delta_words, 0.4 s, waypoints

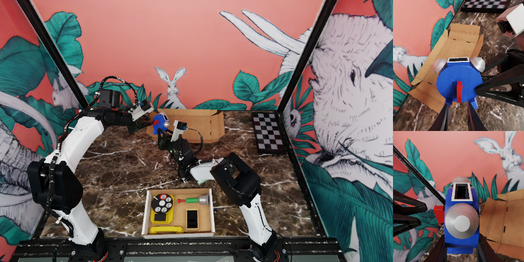R -147 682 566, -53 -3 85, 66 61 44, 32. L -202 629 573, 65 61 45, 39 24 -89, 25. Camera 870, 0 77 64, 100 0 0

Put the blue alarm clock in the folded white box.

R right 0 tipaway 0 close 22 L right 15 down 15 away 11 tipaway 0 open 1
